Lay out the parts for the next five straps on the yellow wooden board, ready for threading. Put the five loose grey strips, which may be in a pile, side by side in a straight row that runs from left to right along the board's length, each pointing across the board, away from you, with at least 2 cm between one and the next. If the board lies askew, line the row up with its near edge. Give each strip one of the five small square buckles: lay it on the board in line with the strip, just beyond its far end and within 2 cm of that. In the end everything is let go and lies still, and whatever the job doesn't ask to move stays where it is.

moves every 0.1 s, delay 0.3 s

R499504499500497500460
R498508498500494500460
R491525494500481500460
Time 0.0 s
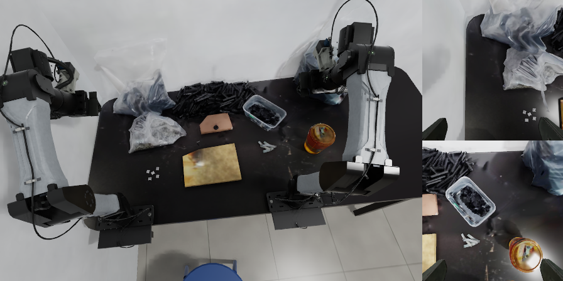C562 R574637370496588547600501507082 L402642352493588548600504506092

R486537491502470501466
R479548485501458500478
R475552484500450499494
R473554484498446494500
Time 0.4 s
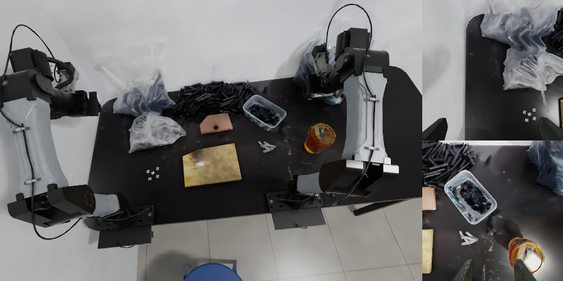C562 R573649368489590541597501524023 L402642352493588548600504506092

R474556485497444490500
R476558486497444484500
R478562485497444481500
R484563485499449477500
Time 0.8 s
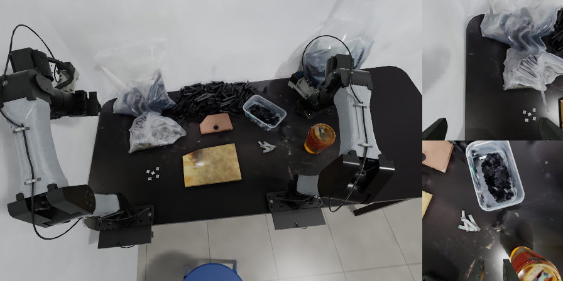C562 R567668361477594525573500568020 L402642352493588548600504506092

R489564486501453475500
R495562489502466478500
R501560492502478481500
R505545495501489487500
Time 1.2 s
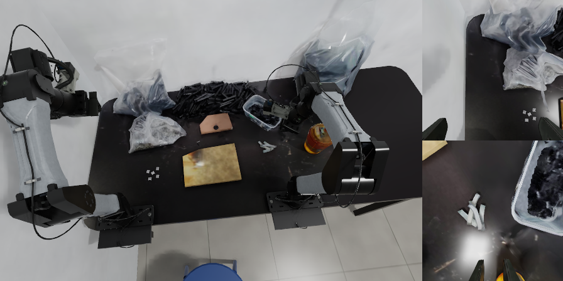C562 R560688356485598514532491594020 L402642352493588548600504506092

R505532495499495491500
R504515498500497495500
R502507499500498498500
R500502500
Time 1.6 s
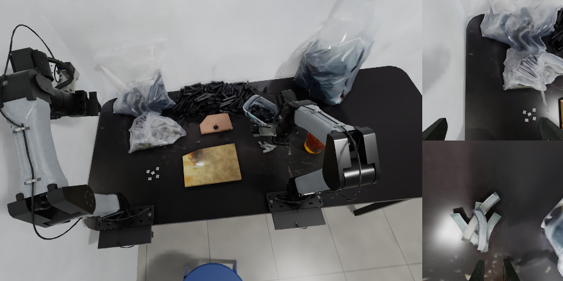C562 R561705354498599513513487598020 L402642352493588548600504506092

hold
hold
hold
hold
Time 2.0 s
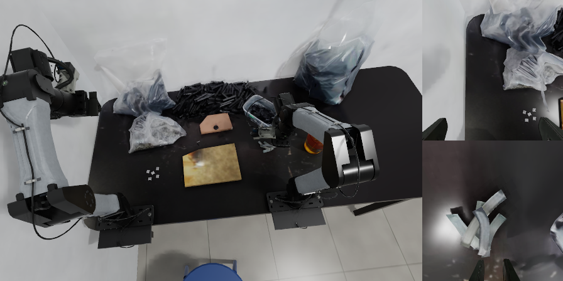C562 R561706354499599513512487598020 L402642352493588548600504506092

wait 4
R499502498
R499503497499500499500
R499507495496500499500
R499510494494501498500
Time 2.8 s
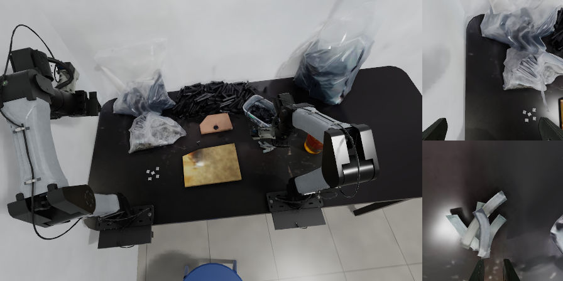C562 R561707354499599514511487599020 L402642352493588548600504506092

R499509494495501499500
R500505496497502499500
R500503497497502500500
R500503497498502500500
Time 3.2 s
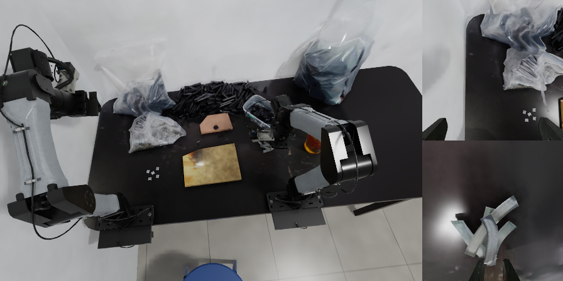C562 R560709353501600509509491599020 L402642352493588548600504506092

R500503498498502500500
R500503497498502500500
R500502497498502500500
R500502498
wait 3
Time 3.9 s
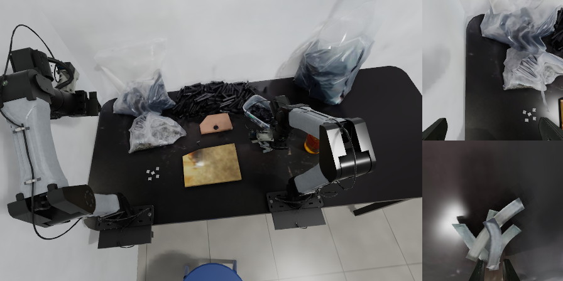C562 R560710352501600507510492599020 L402642352493588548600504506092

R500499500500500500481
R499499500500500500481
R500499501500500500491
R500499501500500500491
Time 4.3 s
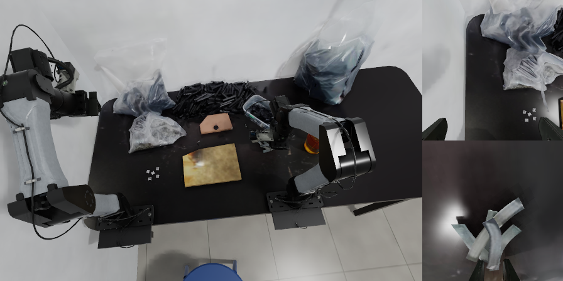C562 R560710352501600507511493599010 L402642352493588548600504506092

R500499501501500500491
R499495504503500501491
R499490505505500502491
R498481507508500502491
R498473509510500503491
R498474509509500502491
R498477509506500502491
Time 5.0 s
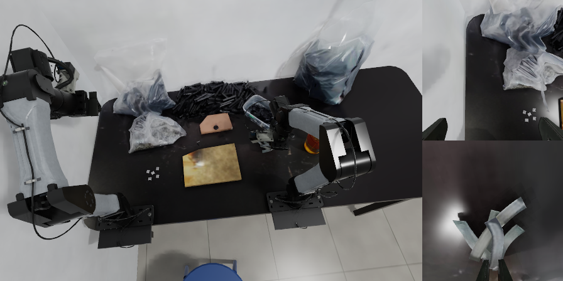C562 R560708352501600510511490599010 L402642352493588548600504506092

R498482509505500501491
R498485509505500501491
R498487508505500501491
R498488508505500501491
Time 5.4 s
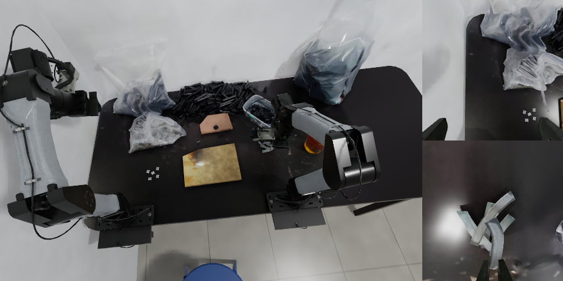C562 R560705352500599511511489599010 L402642352493588548600504506092

R498488509505500501491
R498488509505500501491
R498490507505500501491
R499495503
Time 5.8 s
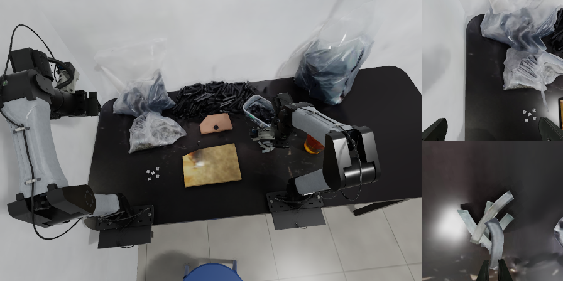C562 R560703353500599513511487599010 L402642352493588548600504506092

hold
hold
hold
hold
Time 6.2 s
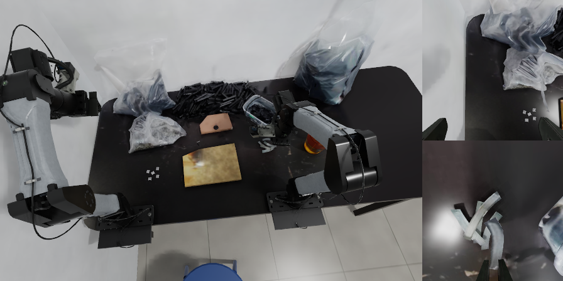C562 R560702354499599516511484598010 L402642352493588548600504506092

R500500499
R487499493499506500491
R475499488498512500491
R456499479497523501491
R444498475497533501491
R436499472496541501491
R435502471495547501491
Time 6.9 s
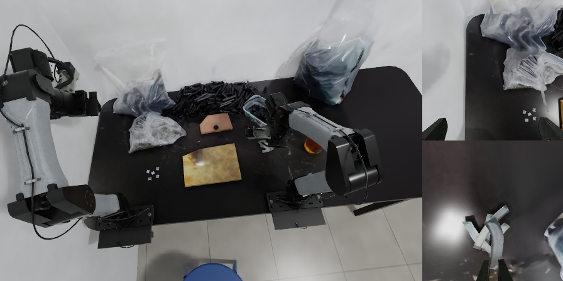C562 R551701350501599514514486598010 L402642352493588548600504506092

R435504470495549501491
R434504470496550501491
R433504469496550502491
R432504468496550503491
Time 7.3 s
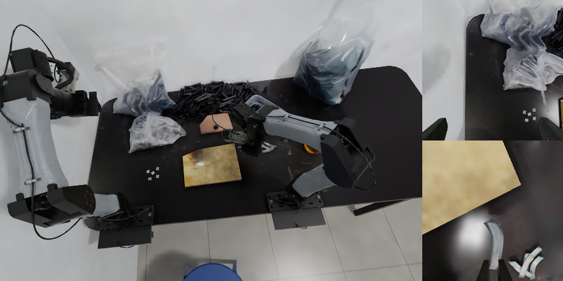C562 R526700341503600508544491589010 L402642352493588548600504506092

R432505467495549503491
R432506466495548503491
R432508466494547503491
R433510466494547503491
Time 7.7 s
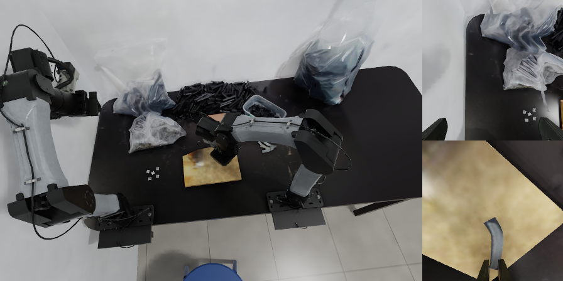C562 R498700331502600505580495560010 L402642352493588548600504506092

R444513471495541503491
R455516476496535502491
R475516486497524500491
R488517494498516499491
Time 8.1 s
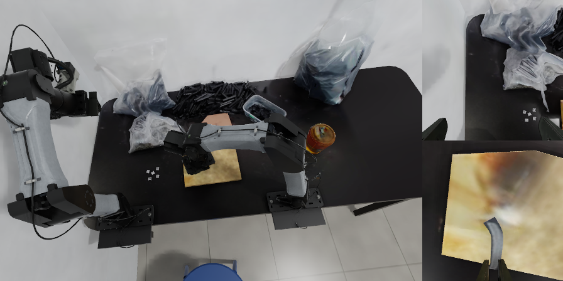C562 R475700322497600501597502525010 L402642352493588548600504506092

R497515499498509498491
R498514500499505498491
R498512500
R498511501
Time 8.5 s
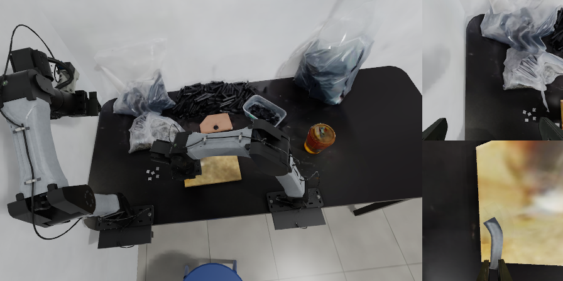C562 R471703320498600500600503509010 L402642352493588548600504506092

R498510501
R498510501
R499509500
R499505500
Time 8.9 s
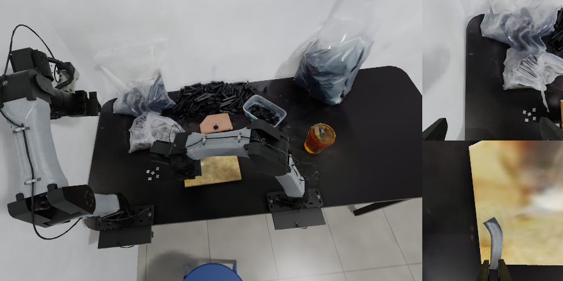C562 R471703320498600499600502507010 L402642352493588548600504506092

hold
hold
hold
R500503500
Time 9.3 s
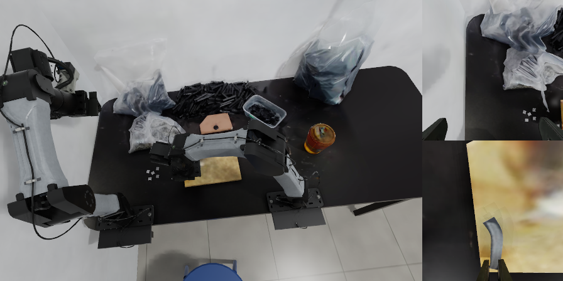C562 R471705320499600499600501507010 L402642352493588548600504506092

R501505500499500498491
R503508500
R503509500499500497491
R504505500500500498516
R503503500500500498516
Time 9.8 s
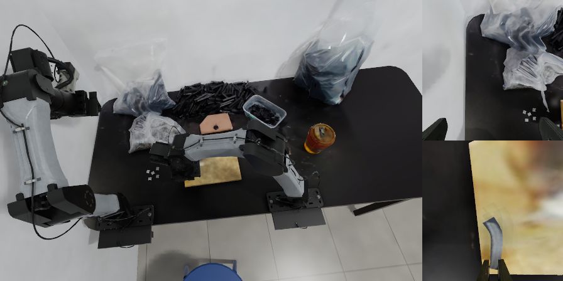C562 R470707320499600498600501507010 L402642352493588548600504506092

R503502501500500498512
R503502501
R504502501
R504502501
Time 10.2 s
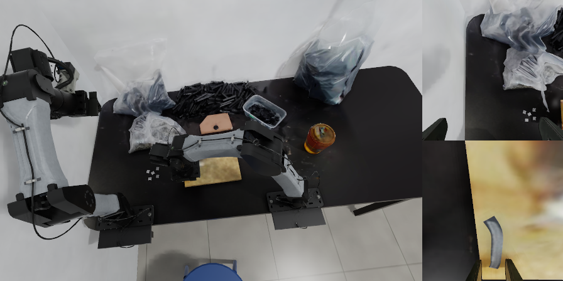C562 R470708320500600498600500507024 L402642352493588548600504506092

R501492501501500502500 L502503499500503500460
R498483501501500505500 L504506498500506500460
R498472502501500507500 L513521492500519500460
R497462502502499509500 L521531486501531500477
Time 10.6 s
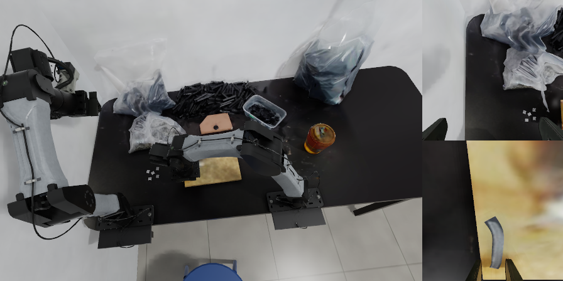C562 R470708320500600498600500507024 L402643352494588547600504506062

R509461508502496509500 L529539478502543500489
R522465513502492506500 L534542477503550500500
R546476524502486502500 L536545477502555501500
R562486531503481499500 L537546478502557502500
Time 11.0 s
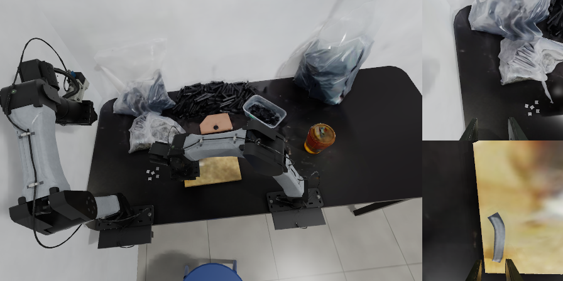C562 R470703320495600499600505508024 L406653347504589545599503484031

R572490535503477498500 L536546480503557504500
R571490535504473500500 L535546482503558506500
R570490535504471501500 L536546483504558507500
R570492534505470500500 L534547484504557507500
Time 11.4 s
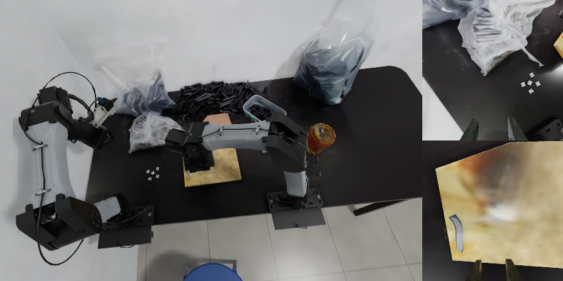C562 R488699329498600499598502518024 L416670337525591532578501438031

R570493534505469500500 L533548483504555507500
R571494534506468499500 L530549482504554508500
R571497535507468499500 L525550485504549508500
R571499534508467499500 L520551488504543508500
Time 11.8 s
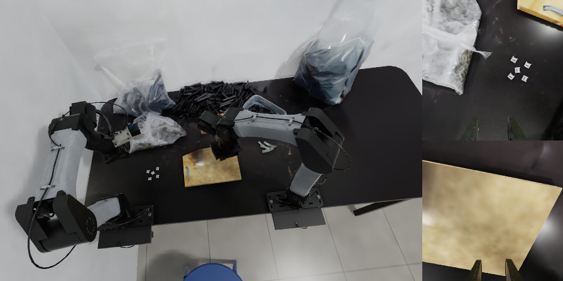C562 R515697341499600500592501540024 L427689331533593514524507403031

R567506531508467498500 L512549496502530506500
R562511528508468498500 L505546501501519504500
R543516517506473498500 L501533502500510502500
R527518507504478498500 L501522498498506501500
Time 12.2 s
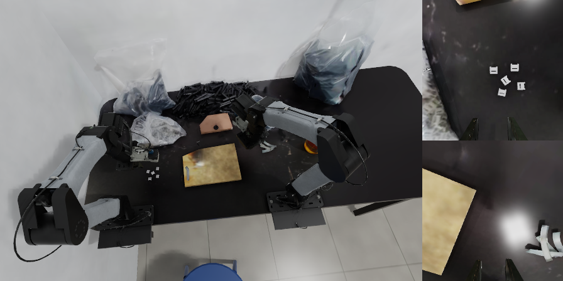C562 R539699352498600506581498559024 L433705330530595507483512402031

R513518498501484498500 L502510498499504500500
R507518494499490498500 L502506498499503500500
R505515493498494498500 L502504497
R505511493498497499500 L502504497
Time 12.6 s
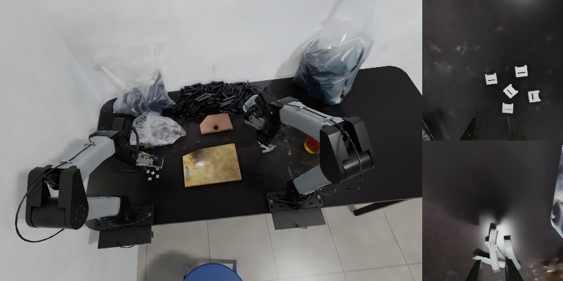C562 R547704356499600510569494572024 L432711331529596505479511403031

R504506495 L503503497
R504504496 L503503497
R503504495 L502503497
R503503495 L501502498
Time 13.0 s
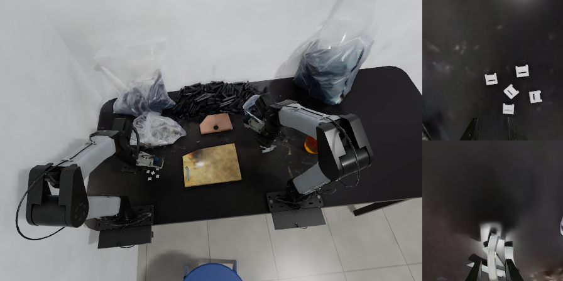C562 R548706355499600508567494574024 L432712331528596505478511403031

R503503495
R503502496
hold
hold
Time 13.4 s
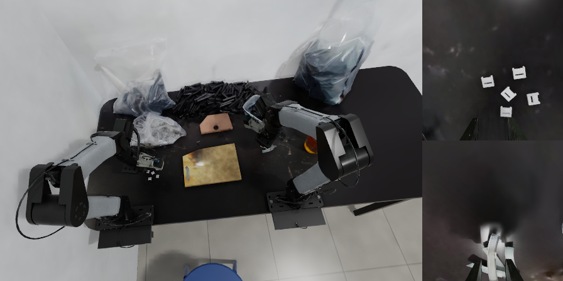C562 R548708354500600507567495574024 L433712330528596504476511403031

R499498501
R499497501
R499497501
R499498501
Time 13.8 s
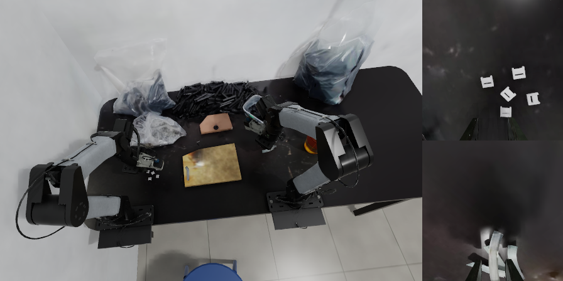C562 R549708354500600507566495575024 L433712330528596504476511403031

hold
hold
hold
R500502499499500500493 L499505497497500501500
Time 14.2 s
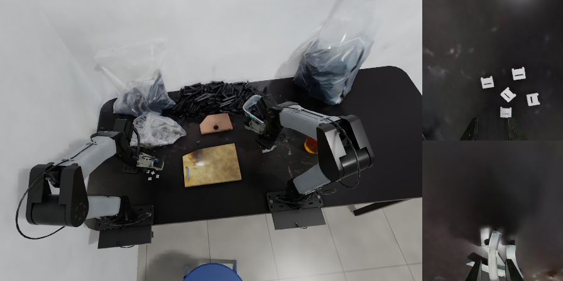C562 R549707354500600508566494575024 L433712330529596504476511403031

R501505498498500499493 L499510493494500501500
R502508498497500498500 L498514491491500502500
R503510497495500498500 L497515490490500503500
R503510496495500498482 L497509494494500503470
R502508497496500498482 L497508495496500503470
R501506498 L497507498498500503491
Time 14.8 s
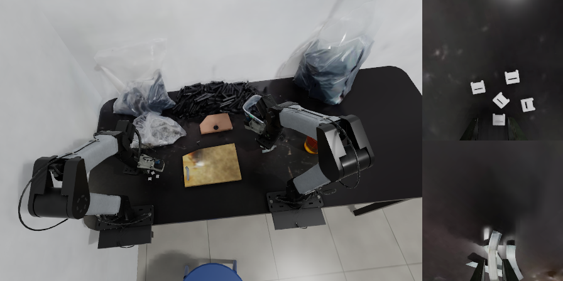C562 R549708354500600507567495574011 L433715328529596496476503403020

R501506498 L497507497497500503491
R501505498 L497507497497500503491
R501505498 L497507497497500503491
R500498501501500500500 L498499502503500502491
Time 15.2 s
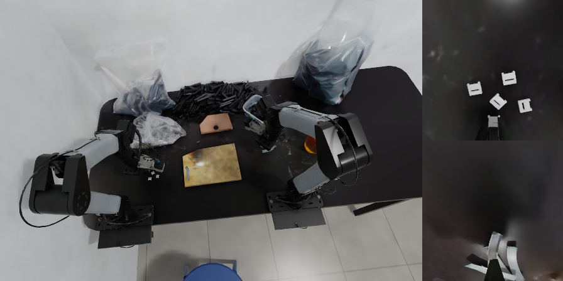C562 R549709354500600506567495574000 L433715327528596495476502403010

R499492503504500501500 L499490507508500500491
R498484505506500503500 L501481506512499499491
R497475507508500503500 L503470505515499498491
R497474506507500503500 L509470499510491499491
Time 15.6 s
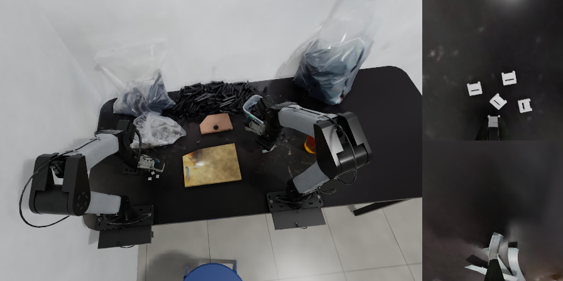C562 R549709354501600506567495574000 L433714328529596498476506403010

R497477506505500502500 L514474493503483499491
R497482507504500502500 L522484495497468499491
R497486507504500502500 L524491500494456499491
R497488507504500502500 L526495504493446499491
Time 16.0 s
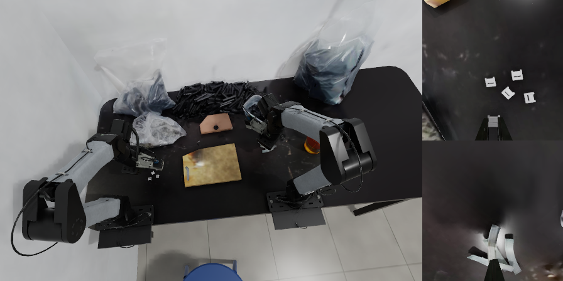C562 R549705354499600509567494574000 L436706329531595511479518404010

R497488506504500502500 L525497507494440499491
R497488506504500502500 L524497509494437499491
R497488506504500502500 L523497511494435498491
R498491505503500501500 L524494515497434498491
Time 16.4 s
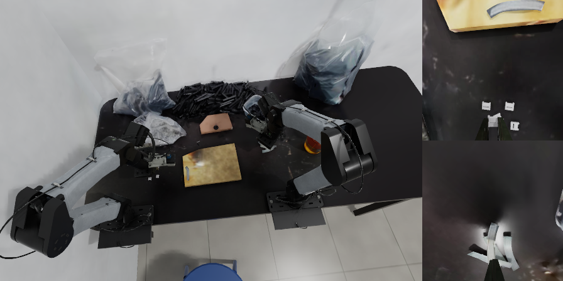C562 R549704354499600509567494574000 L448705327527595515514512402010

R499495503 L528489519500434497491
L529489523502434496491
L529489525504435495491
L529491528505436495491
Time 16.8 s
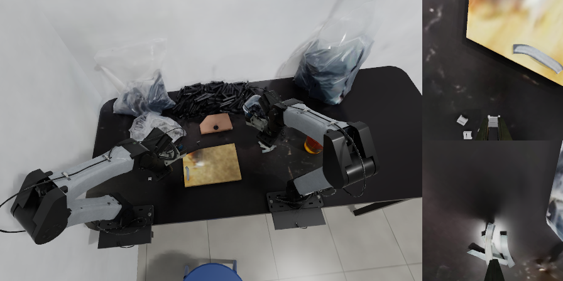C562 R549701355498599512567492574000 L459707325515597518569503427010

L529493529506437494491
L524496527507446495491
L519498524508455495491
L512498521508469497491
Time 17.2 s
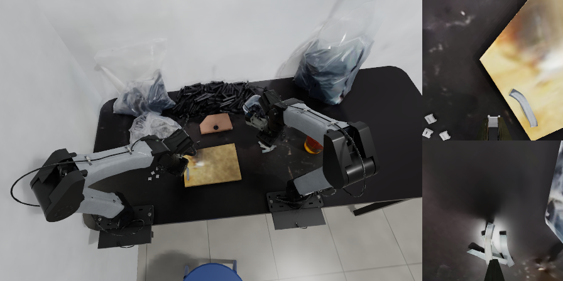C562 R549701355498599512567492574000 L469708329506597522595502469010

L507498518507480498491
L504496515507489499491
L504495513507493499491
L502494512506495500491
